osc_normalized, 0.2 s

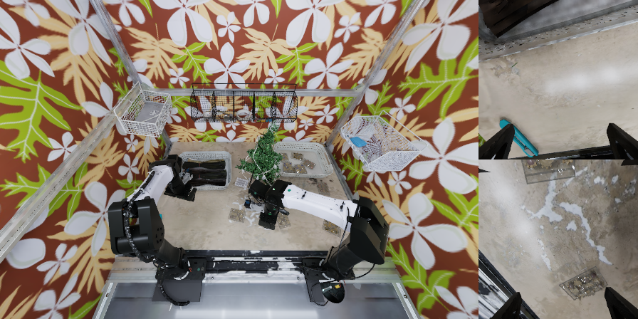R 191 -67 86, -1 -2 -100, 94 -33 0, 86. L 285 338 98, -1 1 -100, -25 -97 0, 90. Camera -47 67 800, 63 0 -78, 0 -100 0

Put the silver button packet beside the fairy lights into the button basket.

[0.052, 0.172, -0.017, 0.003, -0.001, 0.027, -0.89, 0.000, 0.000, 0.000, 0.000, 0.000, 0.000, -0.99]
